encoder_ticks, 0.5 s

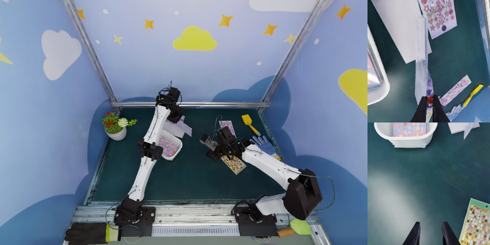R joints 32 82 61 -39 -11 -18, 276 -83 142, 31 42 -85, 80 -60 0, 29. L joints -21 154 179 -95 8 -75, 493 89 178, 29 -26 -92, 73 -55 39, 9. Camera -123 65 893, 64 -1 -77, 0 -100 1
2415,2979,2738,1600,1919,1841,29,1807,3797,4087,970,2138,1192,9

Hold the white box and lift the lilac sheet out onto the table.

2415,2979,2738,1600,1919,1841,28,1809,3794,4088,953,2139,1192,2
